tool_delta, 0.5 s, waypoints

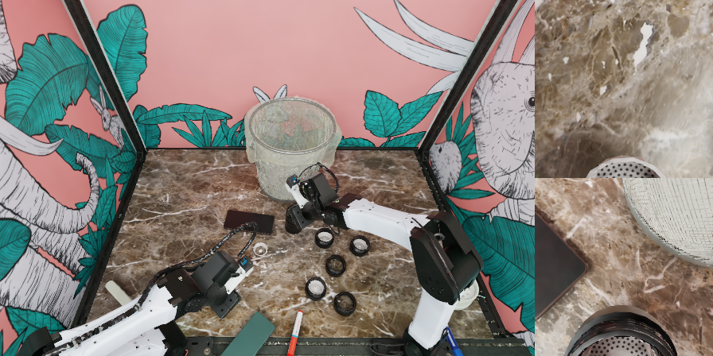R 94 790 520, -35 79 50, 82 0 57, 53. L -99 828 276, 29 92 27, 69 -1 -73, 43. Camera 890, 0 77 64, 100 0 0

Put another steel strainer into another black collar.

R499501503500501500459 L507500493500502500457
